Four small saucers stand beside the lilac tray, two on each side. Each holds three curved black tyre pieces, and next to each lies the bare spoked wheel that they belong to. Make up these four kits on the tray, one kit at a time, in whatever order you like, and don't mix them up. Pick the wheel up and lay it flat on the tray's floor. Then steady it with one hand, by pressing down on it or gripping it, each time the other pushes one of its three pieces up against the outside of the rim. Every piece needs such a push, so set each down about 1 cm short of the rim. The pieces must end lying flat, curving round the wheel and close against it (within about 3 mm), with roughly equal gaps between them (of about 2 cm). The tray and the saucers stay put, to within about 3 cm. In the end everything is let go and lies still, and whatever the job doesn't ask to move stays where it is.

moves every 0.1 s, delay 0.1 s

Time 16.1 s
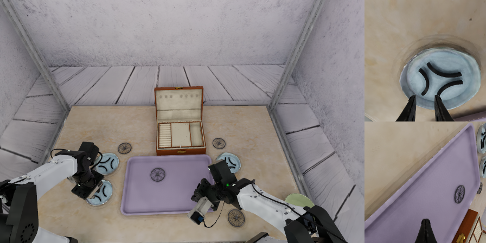C549 R508705330438577516435438544000 L412711336498600496545504589024

L499505502503494499500
L499504503503493499500
L499501504503495499500
L500500503502497499500
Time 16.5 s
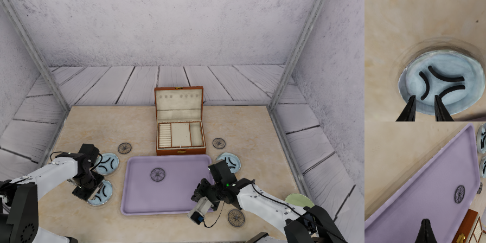C549 R508705330438577516435438544000 L412713336499600497541503591024

L500499502
hold
hold
hold
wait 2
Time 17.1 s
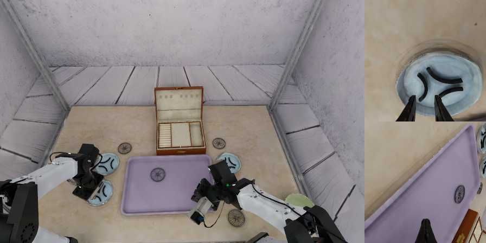C549 R508705330438577516435438544000 L412713336499600498539502592024

hold
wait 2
L500503500
L499506500
L500510500
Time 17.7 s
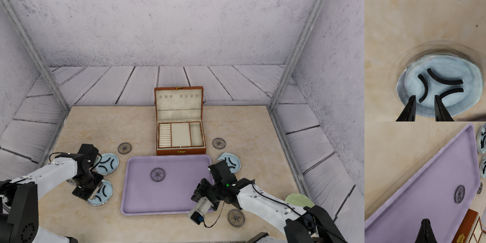C549 R508705330438577516435438544000 L412714336499600498539502592024

L501511501
L501513501
L501514499499501499500
L501512498
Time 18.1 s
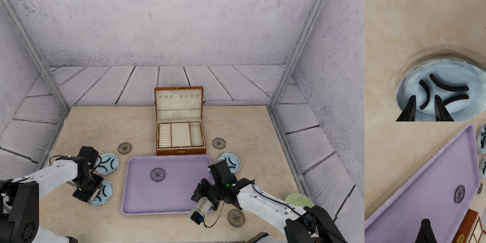C549 R508705330438577516435438544000 L411717336499600499538502592024

L501509498498501499500
L502507499
L501507499
L501507499
L501507498
L501508498
L501508498
L501507497497501499482
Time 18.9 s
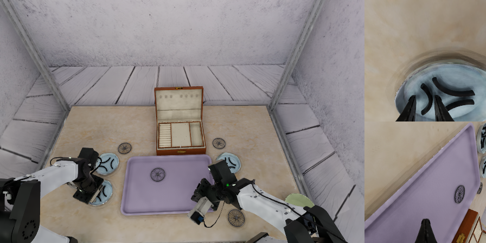C549 R508705330438577516435438544000 L411718335499600498538502593024

L501507497497501499482
L501506496497501500493
L501504496497501500500
L501498500499501500500
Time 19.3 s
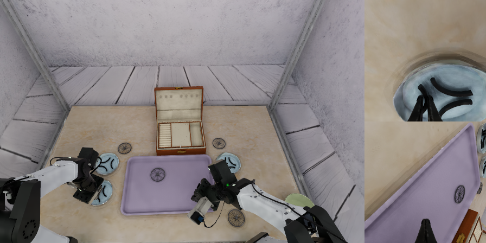C549 R508705330438577516435438544000 L411718336500600499538501593007

L501493503500502500500
L501484503
L501475503
L505468504501505500500
L508465504501509500500
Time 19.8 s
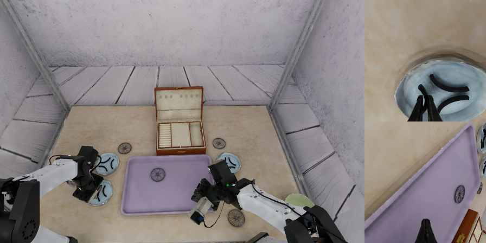C549 R508705330438577516435438544000 L412715336500600498538502593007

L520469507500511500500
L531475510499513500500
L530481509498510500500
L532490509497508500500
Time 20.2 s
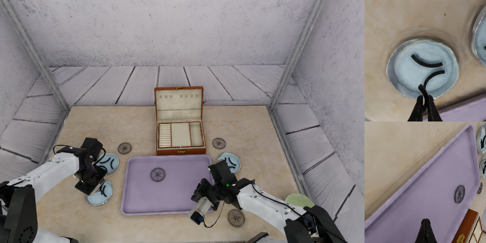C549 R508705330438577516435438544000 L418707340500600501548499588007

L534494510497506501500
L536495512498506501500
L539495516499506500500
L539495517500506500500
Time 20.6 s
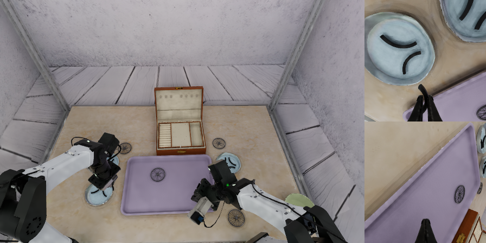C549 R508705330438577516435438544000 L429706344500600499556501583007

L538495516499506500500
L539495516499506501500
L540495515499507501500
L538496514499506501500
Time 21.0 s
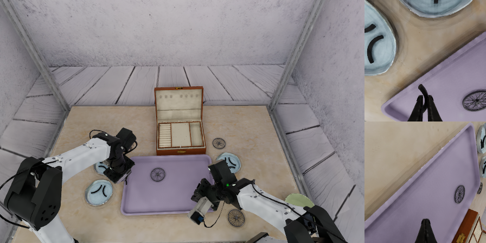C549 R508705330438577516435438544000 L442706351500600500562500579007

L538497514499506501500
L538497514498507501500
L537497513499507501500
L537497513498507501500
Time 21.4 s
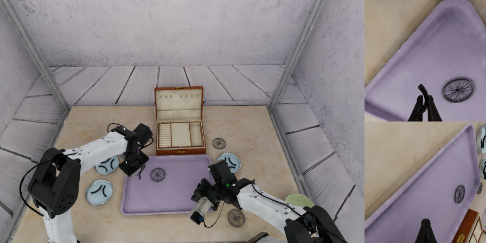C549 R508705330438577516435438544000 L454706357501600500568499573007

L538497512498507502500
L537497512498507502500
L537499511498508502500
L535500508497508503500
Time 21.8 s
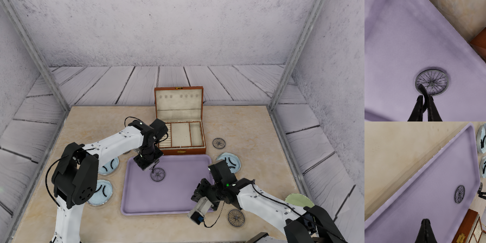C549 R508705330438577516435438544000 L468706363501600501573498568007

L532501508497507503500
L522501503497506503500
L514505499497507503500
L510508497497507503500
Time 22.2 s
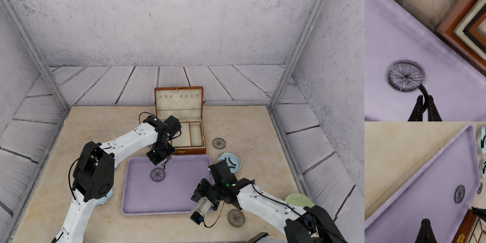C549 R508705330438577516435438544000 L478706368501600501577498564007

L511510499498507503500
L511510500498507502500
L510508500499506502500
L507504499499506501500
